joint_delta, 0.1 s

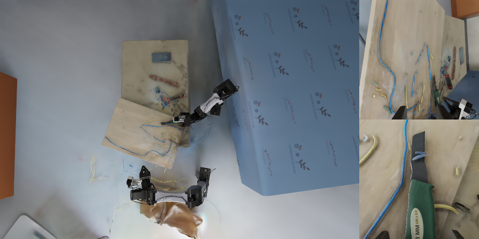R joints 47 85 29 5 21 22, 263 -105 36, 65 20 -73, 30 -95 1, 63. L joints 12 104 89 -50 51 -12, 429 272 207, 41 -70 -58, 1 -64 77, 32. Camera 227 90 1496, 2 -14 -99, -98 -19 0

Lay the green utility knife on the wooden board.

R490536495554496494499 L500500500500500500499
